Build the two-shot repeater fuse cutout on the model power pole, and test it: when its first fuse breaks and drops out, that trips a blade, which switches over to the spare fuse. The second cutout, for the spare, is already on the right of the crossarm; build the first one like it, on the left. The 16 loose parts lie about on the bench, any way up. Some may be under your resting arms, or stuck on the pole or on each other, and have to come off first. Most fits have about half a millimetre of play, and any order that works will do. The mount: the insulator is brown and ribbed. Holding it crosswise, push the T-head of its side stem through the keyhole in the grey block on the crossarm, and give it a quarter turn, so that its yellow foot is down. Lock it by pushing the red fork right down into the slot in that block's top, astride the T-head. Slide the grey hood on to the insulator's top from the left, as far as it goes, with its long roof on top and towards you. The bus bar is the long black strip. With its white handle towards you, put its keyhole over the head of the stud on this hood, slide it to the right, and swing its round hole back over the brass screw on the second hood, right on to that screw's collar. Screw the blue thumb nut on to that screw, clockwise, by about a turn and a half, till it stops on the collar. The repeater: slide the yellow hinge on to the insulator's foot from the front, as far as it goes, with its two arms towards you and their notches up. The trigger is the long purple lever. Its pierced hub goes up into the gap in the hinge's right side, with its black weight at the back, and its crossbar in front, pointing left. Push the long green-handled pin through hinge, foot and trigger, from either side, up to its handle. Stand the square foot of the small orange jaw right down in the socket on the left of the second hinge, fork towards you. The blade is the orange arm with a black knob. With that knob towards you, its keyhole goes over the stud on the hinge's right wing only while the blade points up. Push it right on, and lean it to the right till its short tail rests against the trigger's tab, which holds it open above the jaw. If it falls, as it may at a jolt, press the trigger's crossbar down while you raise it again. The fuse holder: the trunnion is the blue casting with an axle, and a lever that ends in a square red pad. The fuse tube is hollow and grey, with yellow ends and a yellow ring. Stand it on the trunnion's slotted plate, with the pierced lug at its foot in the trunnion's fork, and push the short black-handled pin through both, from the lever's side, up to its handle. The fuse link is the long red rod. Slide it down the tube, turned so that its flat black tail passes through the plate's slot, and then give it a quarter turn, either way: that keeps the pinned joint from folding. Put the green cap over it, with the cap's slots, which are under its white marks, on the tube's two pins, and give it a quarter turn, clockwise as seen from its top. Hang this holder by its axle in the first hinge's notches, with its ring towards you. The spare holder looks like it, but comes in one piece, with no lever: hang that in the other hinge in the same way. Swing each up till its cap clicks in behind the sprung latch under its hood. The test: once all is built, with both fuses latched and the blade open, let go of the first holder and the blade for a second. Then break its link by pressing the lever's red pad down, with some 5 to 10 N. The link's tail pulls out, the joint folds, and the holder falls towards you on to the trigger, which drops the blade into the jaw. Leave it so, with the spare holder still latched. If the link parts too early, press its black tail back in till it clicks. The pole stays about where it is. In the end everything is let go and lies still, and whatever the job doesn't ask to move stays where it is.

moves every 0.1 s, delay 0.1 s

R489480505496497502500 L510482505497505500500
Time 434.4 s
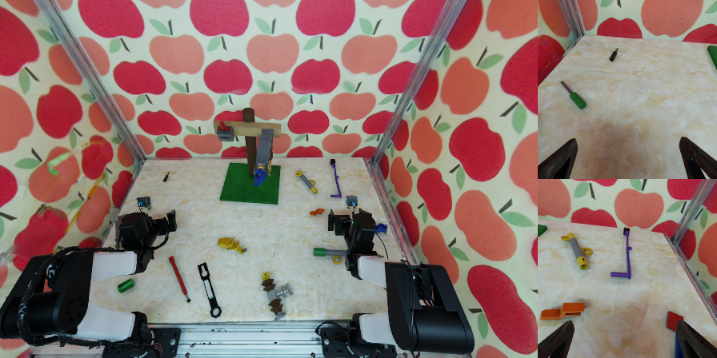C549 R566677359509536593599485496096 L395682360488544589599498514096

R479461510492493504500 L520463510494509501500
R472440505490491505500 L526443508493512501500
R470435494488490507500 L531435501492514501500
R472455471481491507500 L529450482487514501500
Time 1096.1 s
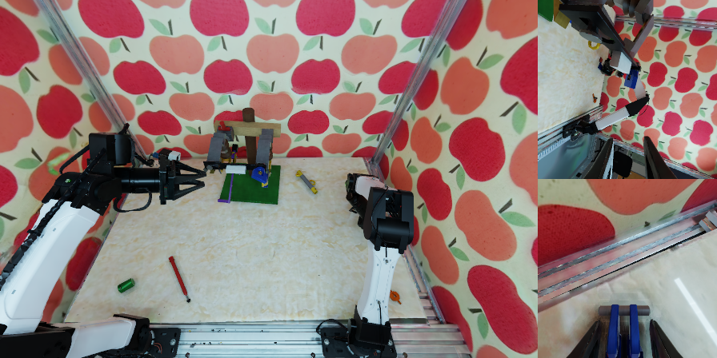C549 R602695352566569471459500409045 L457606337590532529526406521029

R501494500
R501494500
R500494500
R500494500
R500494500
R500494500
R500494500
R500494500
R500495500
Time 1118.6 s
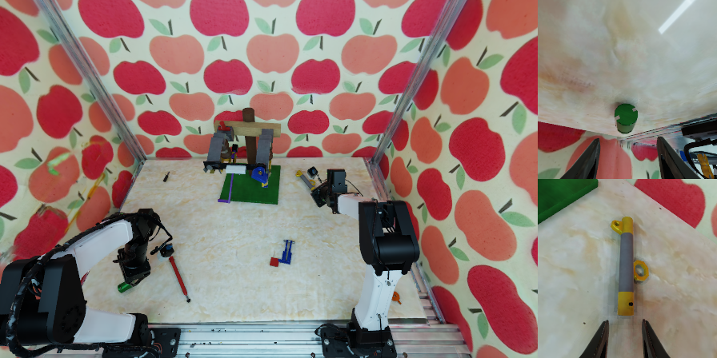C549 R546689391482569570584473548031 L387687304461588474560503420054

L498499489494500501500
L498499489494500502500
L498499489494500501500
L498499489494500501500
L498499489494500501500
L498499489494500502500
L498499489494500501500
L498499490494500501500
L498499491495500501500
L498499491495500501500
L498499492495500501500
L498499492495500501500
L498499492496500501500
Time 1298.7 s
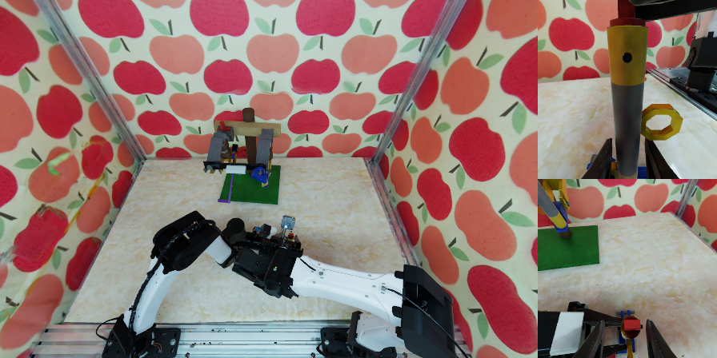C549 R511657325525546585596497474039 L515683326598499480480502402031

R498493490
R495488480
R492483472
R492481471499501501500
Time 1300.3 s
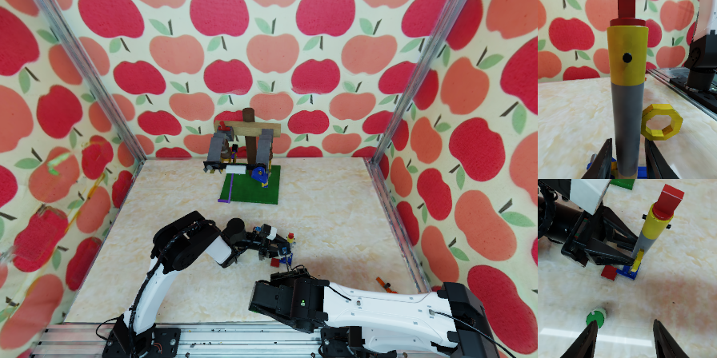C549 R510670299493578563597491522052 L515683326598499480480502402031

R481522469484473504500
R481520470486474504500
R483515476488479504500
R484513484491486504500
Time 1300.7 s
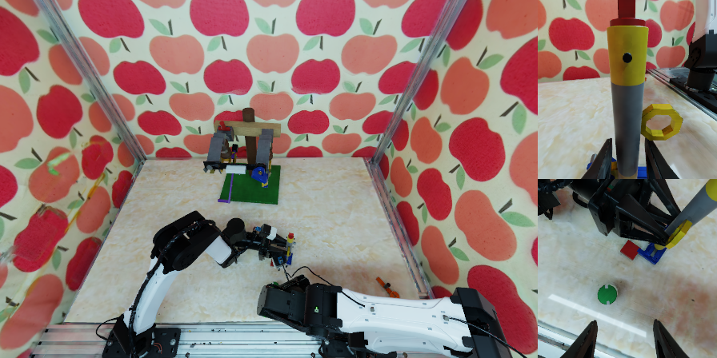C549 R508676292480584551590495544052 L515683326598499480480502402031

R485512492493491503500
R487512496495495503500
R489512498495496503500
R490512499496498502500
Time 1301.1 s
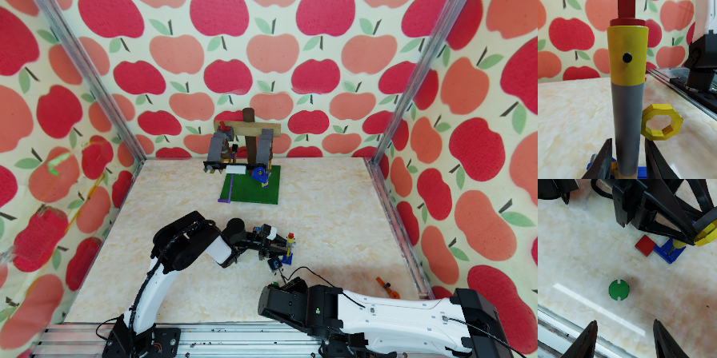C549 R506678292476585548587497550052 L515683326598499480480502402031

R491512499496498502500
R490512499496498502500
R492510499496499503500
R492507498496499503500
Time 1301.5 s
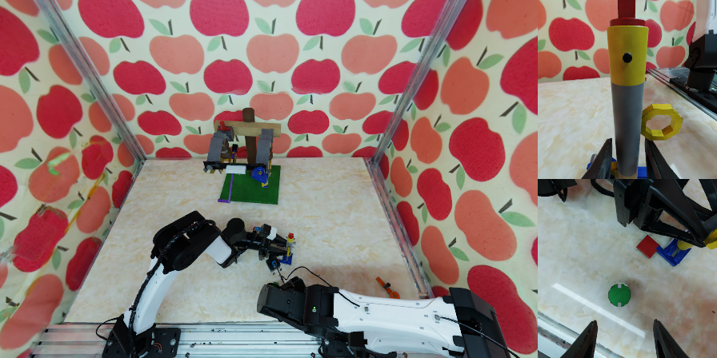C549 R506681293476585548587497550052 L515683326598499480480502402031

R493505496496498503500
R493504496495498502500
R494505495495499502500
R495504495495499502500
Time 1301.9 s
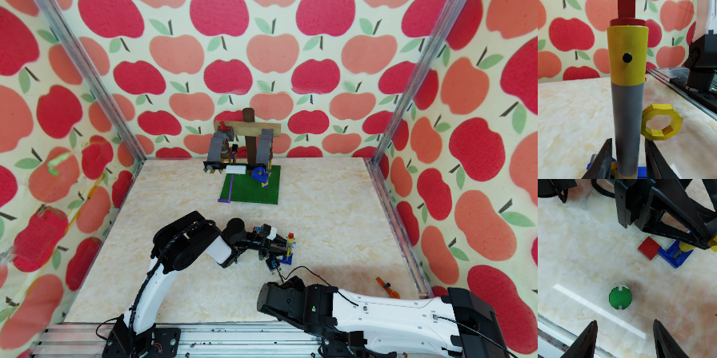C549 R505681293475584548587497550052 L515683326598499480480502402031

R494504495496499502500
R494504495496499502500
R494504495496499502500
R494504495496499502500
R494504495496499502500
R495504496496499501500
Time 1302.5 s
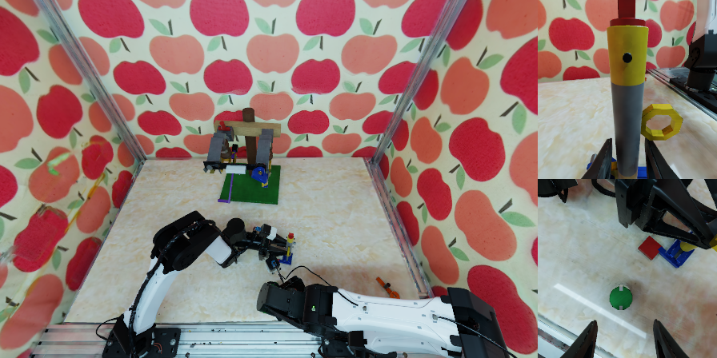C549 R505681293475585546586498550052 L515683326598499480480502402031

R497503497497499501500
R498501498
hold
hold
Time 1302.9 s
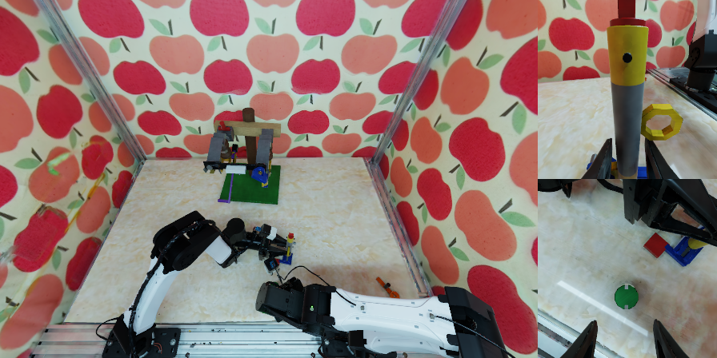C549 R504682292474586544586500551052 L515683326598499480480502402031

hold
R498506504
R496512507
R495517510
R494517509
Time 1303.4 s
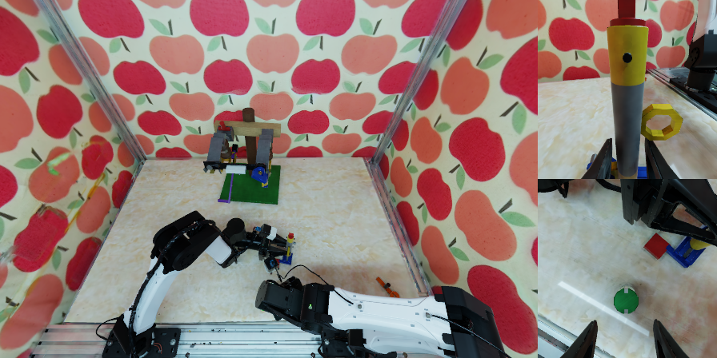C549 R504685293475586544587500550052 L515683326598499480480502402031

R493511507500499502500
R493508506500498503500
R494507505
R495507505
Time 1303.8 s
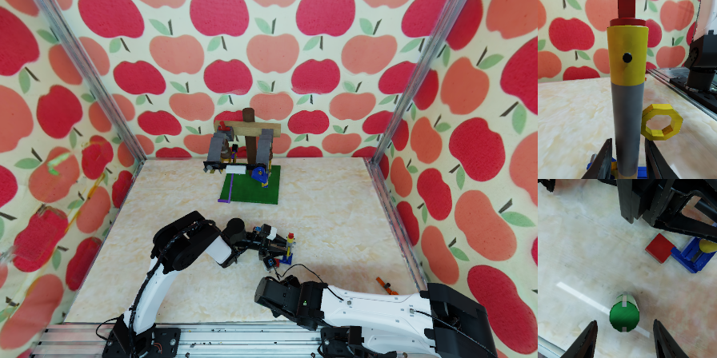C549 R502689295474586544587501550052 L515683326598499480480502402031

R495508504
R495508505
R496508504
R498505503
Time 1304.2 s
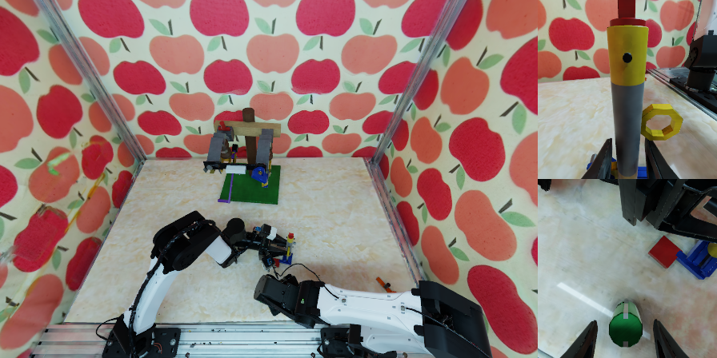C549 R501691297473586543586501551052 L515683326598499480480502402031

R498502502
hold
hold
hold
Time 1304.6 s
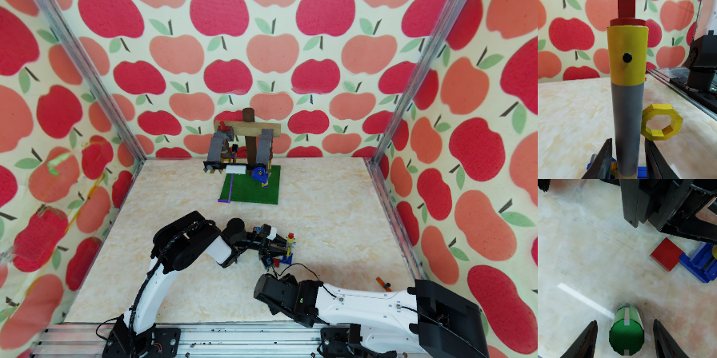C549 R501691297472586543586502551052 L515683326598499480480502402031

hold
hold
hold
hold
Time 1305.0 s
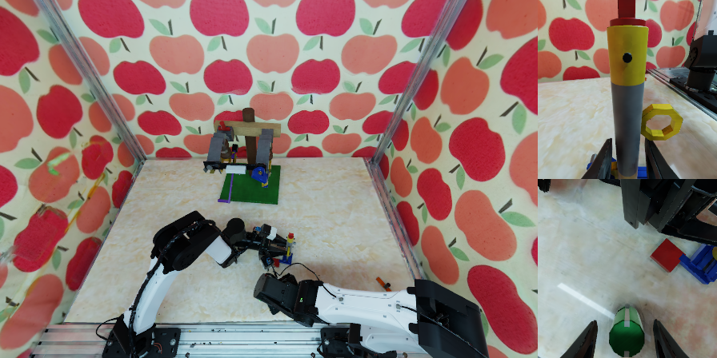C549 R501692297472586543586502551052 L515683326598499480480502402031

hold
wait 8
R500500500500501500460
R500500500500500500460
R500500500500500500465
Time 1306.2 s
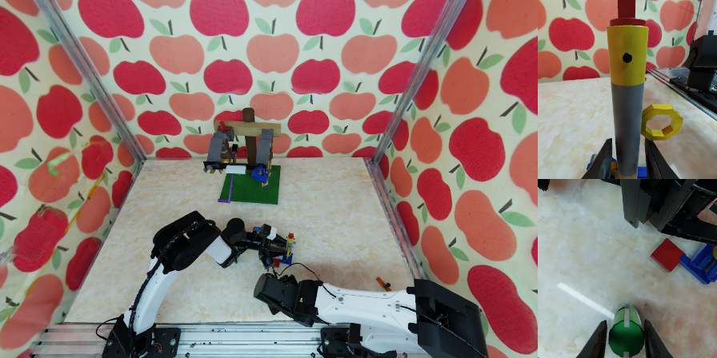C549 R501692297472586543586502551028 L515683326598499480480502402031

R500500500500500500473
R500500500500500500473
R500500500500500500473
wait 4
R500486500
R500472500
R499458501499499499490
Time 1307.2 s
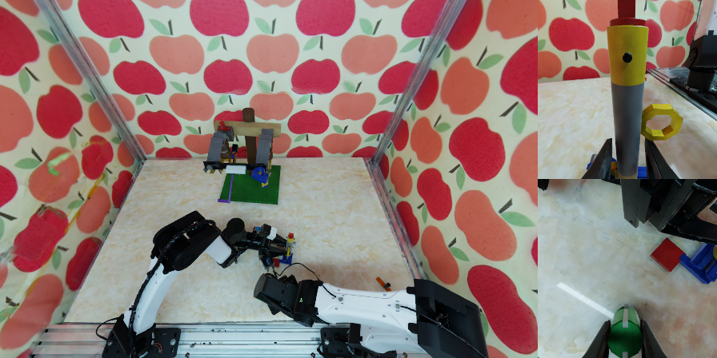C549 R502691297474587542586500551028 L515683326598499480480502402031

R495446505500498500490
R493441512498490498490
R495443517495483494490
R499441520494476492490
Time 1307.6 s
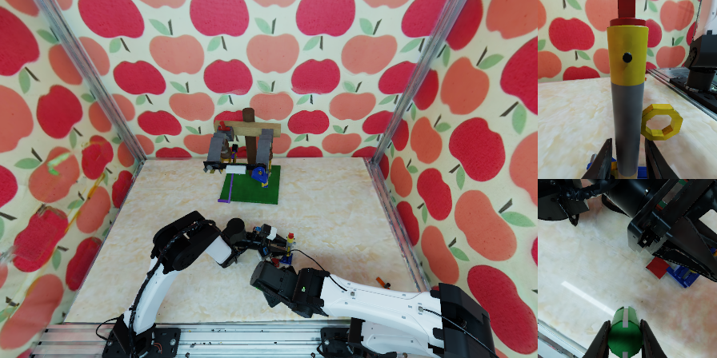C549 R499674302472587540584502555028 L515683326598499480480502402031

R500441518493471492490
R505442513493467494490
R508441510494465496490
R512440506496464499490
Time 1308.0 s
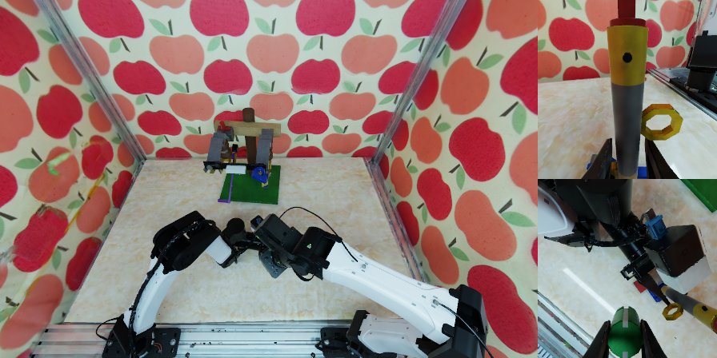C549 R500655312468590530570501572028 L515683326598499480480502402031

R513439504497463502490
R519457507499463503490
R522475509500464503490
R516491502499471502490
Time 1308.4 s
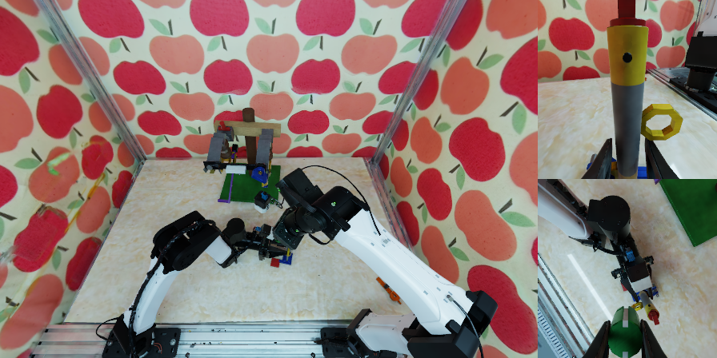C549 R505640320460589522551501586028 L515683326598499480480502402031

R510493501501473503490
R506487502503476506490
R507484506505479508490
R506484507505482508490
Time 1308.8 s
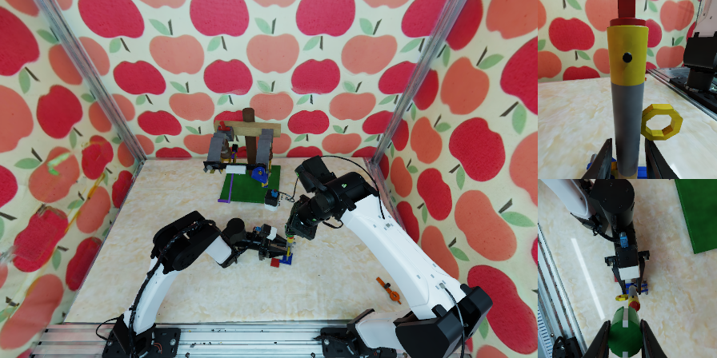C549 R513641324456589514531501595028 L515683326598499480480502402031

R500486501504485507490
R495491496502489506490
R493495494501492505490
R493498494500495505490
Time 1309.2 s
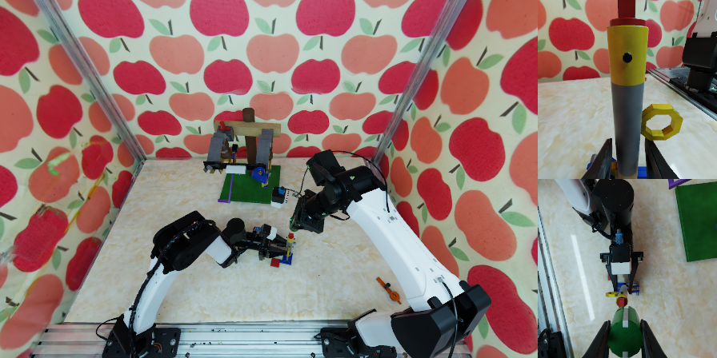C549 R515640326453588512521498598028 L515683326598499480480502402031

R494501495500497505490
R494503495500498505490
R494501496501498505490
R494496497502498505490
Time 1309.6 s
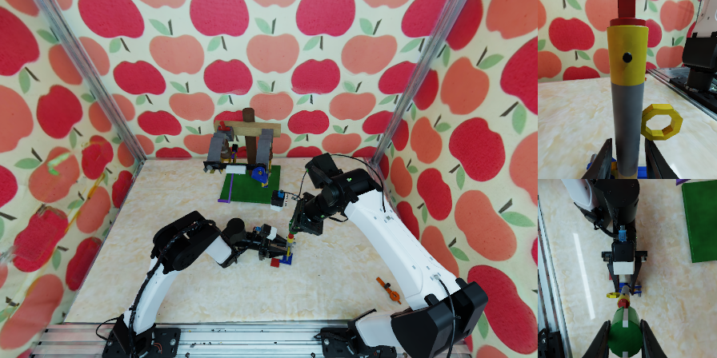C549 R515644326454588509520500598028 L515683326598499480480502402031

R494491496502498505490
R495489496502498506490
R495489495502498505490
R495489495502498505490
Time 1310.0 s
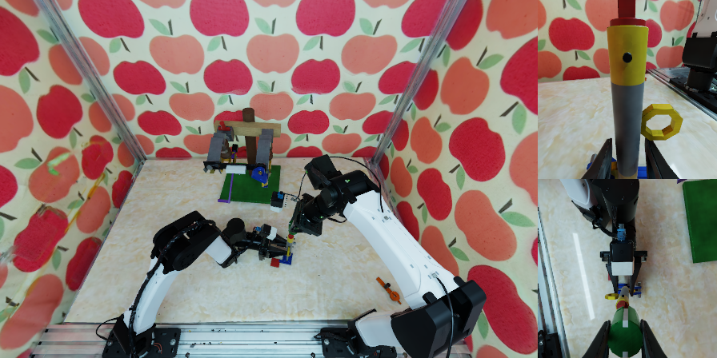C549 R515645326453588510520499598028 L515683326598499480480502402031

R495489494501498505490
R495489494501498505490
R495489494501498505490
R495489494501498505490
R495489494501498505490
R495489494501498505490
R496490494501499504490
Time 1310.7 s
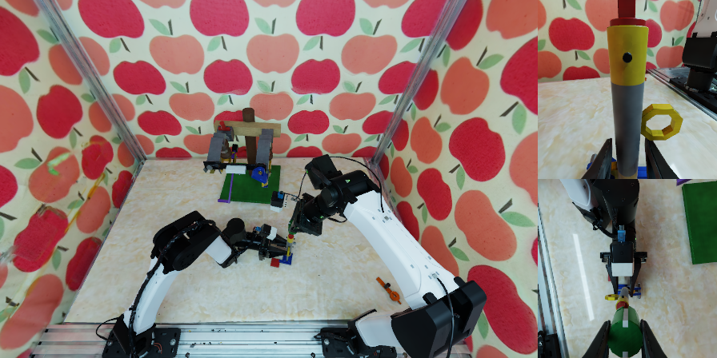C549 R514644326452587510519499598028 L515683326598499480480502402031

R497493496501499503490
R498496498
R498499499
hold
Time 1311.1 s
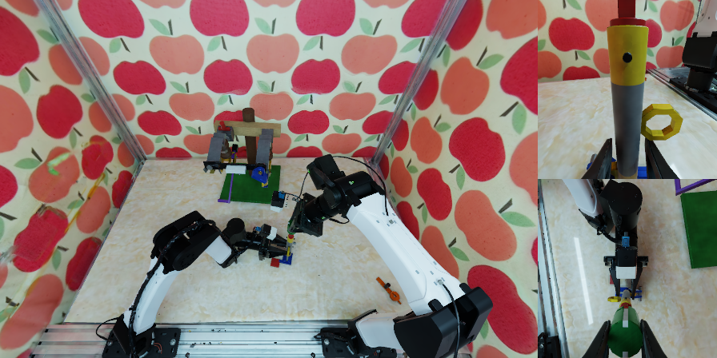C549 R514642325450586511518499598028 L515683326598499480480502402031

hold
R499503499
R498506499
R498509499
R498508499
R498508500
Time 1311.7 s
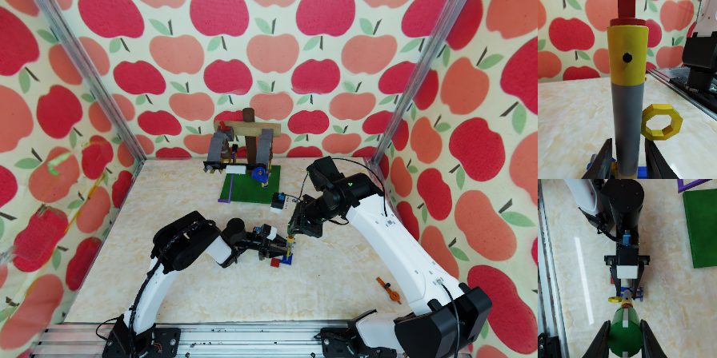C549 R514645325450586510518500598028 L515683326598499480480502402031

R498507501
R498508501
R498505501
R498503501
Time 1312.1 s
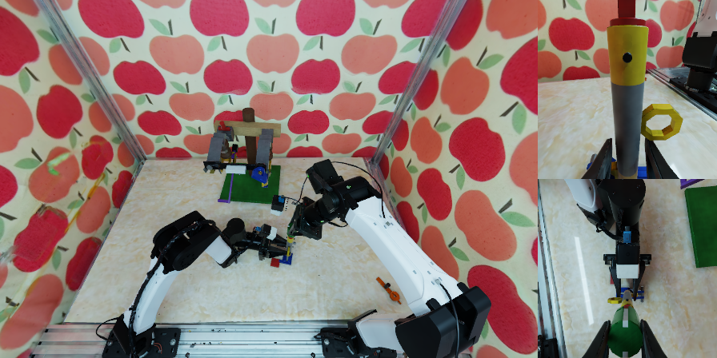C549 R514647325450586510518499598028 L515683326598499480480502402031

hold
hold
hold
hold
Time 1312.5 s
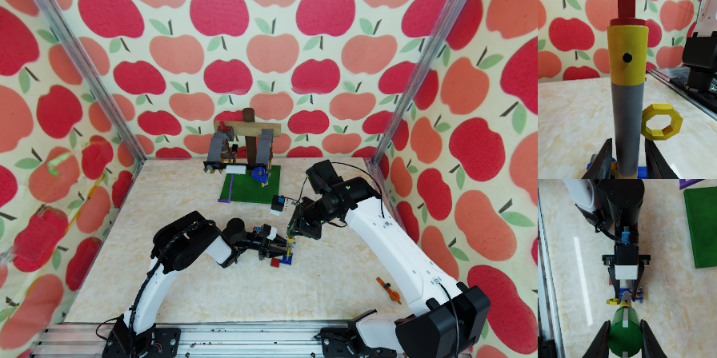C549 R514647325450586511518499598028 L515683326598499480480502402031

hold
hold
hold
hold
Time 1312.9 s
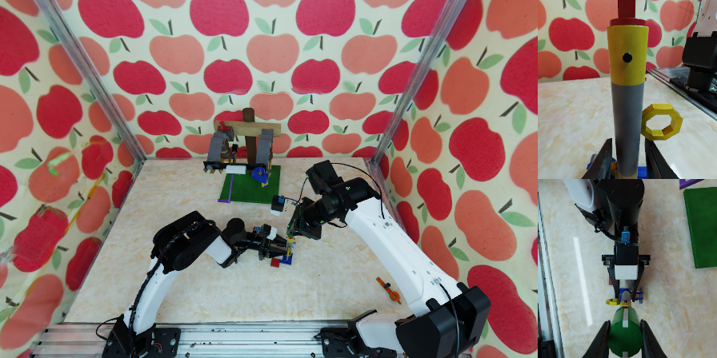C549 R514647325449586511518499598028 L515683326598499480480502402031

R499501499
hold
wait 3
R501506500499501500490
R502512501
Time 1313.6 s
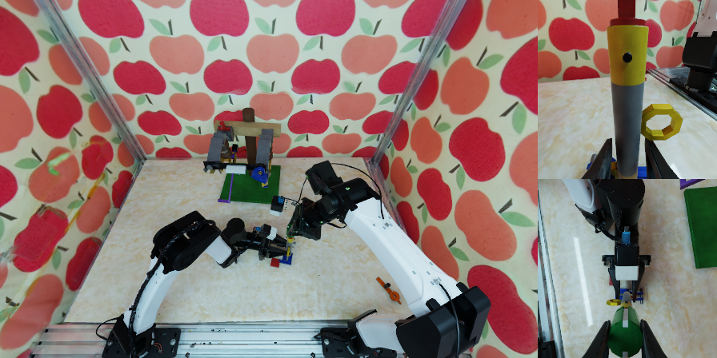C549 R513648325449586511519499598028 L515683326598499480480502402031

R502516501
R501516502
R500509503
R501509502
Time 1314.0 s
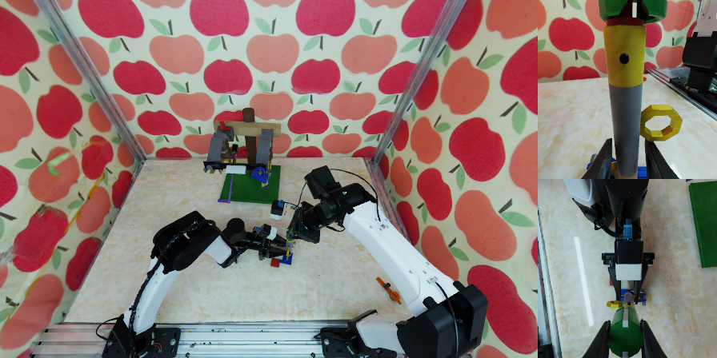C549 R513652325449585511519498598028 L515683326598499480480502402031

R502512501
R503515500
R503514501
R502512502
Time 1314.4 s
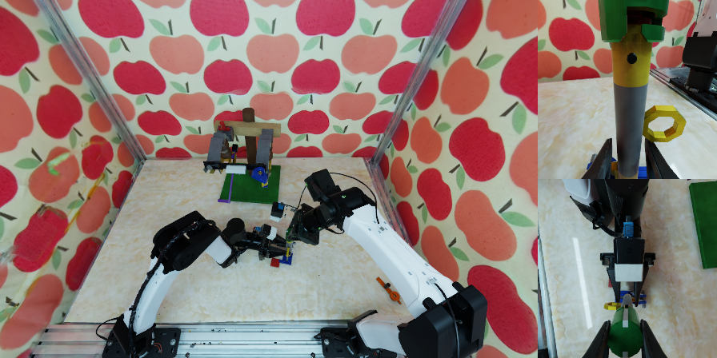C549 R513655325449585510519499598028 L515683326598499480480502402031

R501511501
R501509501
R501506501
R502504500
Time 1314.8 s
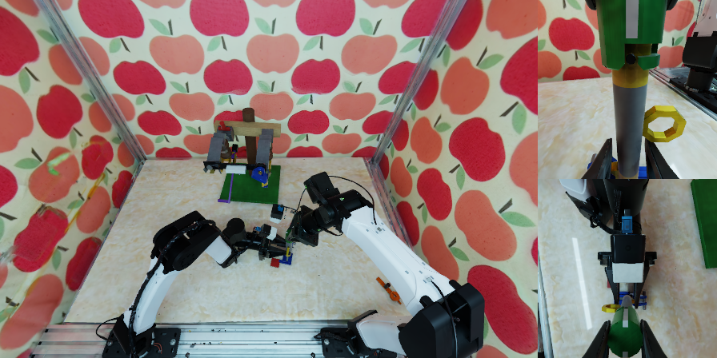C549 R513656325448585511519499598028 L515683326598499480480502402031

R502504500
R502504500
R502504500
R502504500
R502504500
R502504500
R502504500
R502504500
R502504500
R502504500
R501504500
R502504500
R503505501
R503505501
R503505500
R502505500
R502505500
R502505500
R502505500
R502505500
R502505500
R502505499
R501505499
R501505499
R501505499
R501505499
R502503499499497498490
R502502499499493498490
R501502499499487498490
R501501499499482499490
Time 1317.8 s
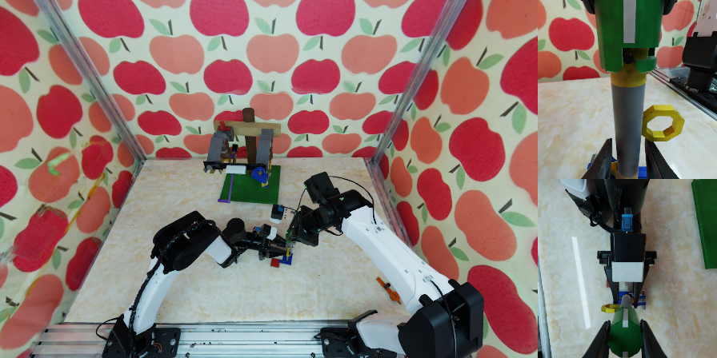C549 R513657326449585509515498599028 L515683326598499480480502402031

R500500497499487500490
R499500495499493500490
R499501494499503500490
R499501495499510500490
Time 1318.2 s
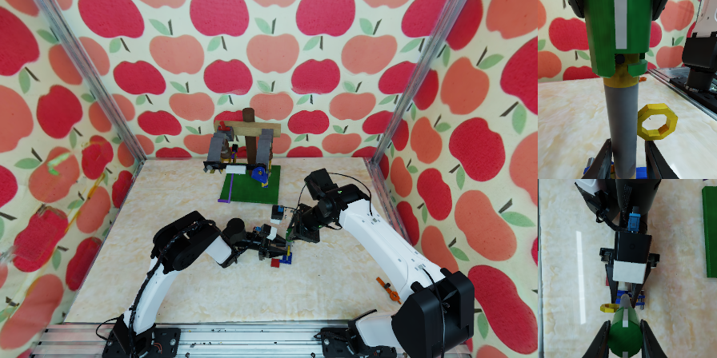C549 R513657326448585506507498600028 L515683326598499480480502402031

R500501496499517500490
R499501496498520499490
R500502498497522498490
R500502499497524499490
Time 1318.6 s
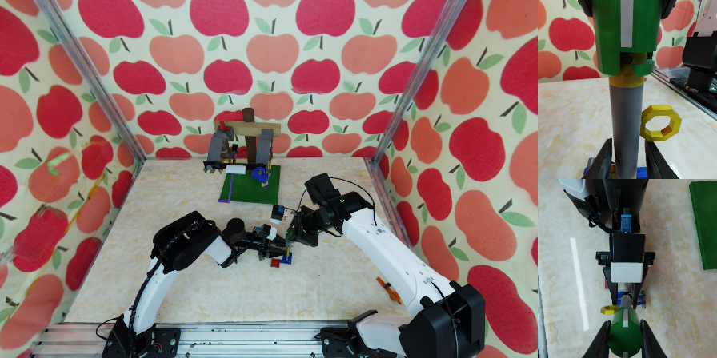C549 R513657325449585514522497597028 L515683326598499480480502402031

R502503499497514499490
R503503499497503499490
R503503499497492498490
R502503498497485498490
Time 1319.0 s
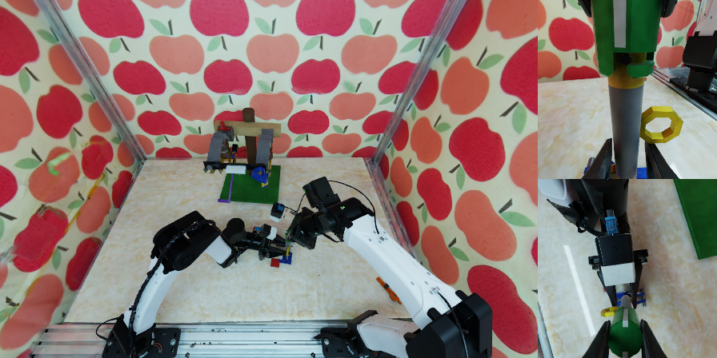C549 R513657326450585518530497595028 L515683326598499480480502402031

R502503497497487498490
R501503495498490499490
R502503493498494498490
R502503494498496498490
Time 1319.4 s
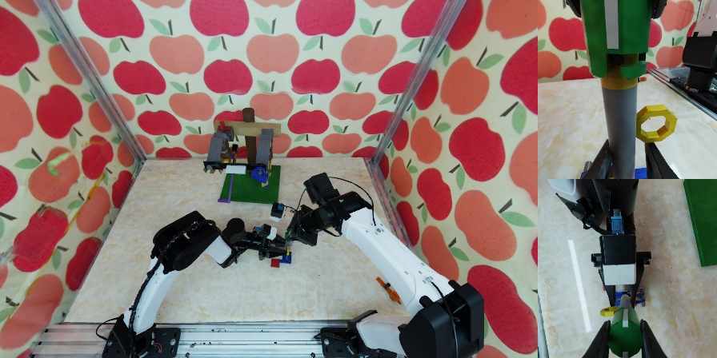C549 R513657326448585514521497598028 L515683326598499480480502402031

R502503495498497498490
R502503495498498499490
R502503495497498499490
R502503495497498498490
